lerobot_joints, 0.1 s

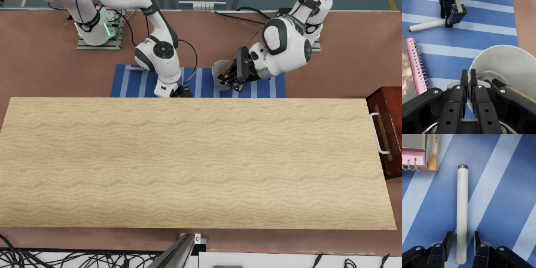R joints 53 29 -4 -125 -3 159 29, 386 -94 18, 10 4 -99, 38 -93 0, 35. L joints -20 7 -19 -142 -83 145 120, 342 113 147, -10 -71 -69, -99 0 14, 7. Camera 880 27 1034, -32 -1 -95, -1 100 -1
{"right_j1.pos": 53.0, "right_j2.pos": 29.0, "right_j3.pos": -4.4, "right_j4.pos": -125.1, "right_j5.pos": -2.7, "right_j6.pos": 159.4, "right_j7.pos": 29.2, "right_grip.pos": 40, "left_j1.pos": -20.4, "left_j2.pos": 6.9, "left_j3.pos": -19.1, "left_j4.pos": -142.1, "left_j5.pos": -83.1, "left_j6.pos": 145.0, "left_j7.pos": 120.1, "left_grip.pos": 7}

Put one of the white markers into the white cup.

{"right_j1.pos": 53.0, "right_j2.pos": 28.9, "right_j3.pos": -4.3, "right_j4.pos": -125.1, "right_j5.pos": -2.5, "right_j6.pos": 159.4, "right_j7.pos": 29.5, "right_grip.pos": 40, "left_j1.pos": -20.4, "left_j2.pos": 6.9, "left_j3.pos": -19.1, "left_j4.pos": -142.1, "left_j5.pos": -83.1, "left_j6.pos": 145.0, "left_j7.pos": 120.1, "left_grip.pos": 0}
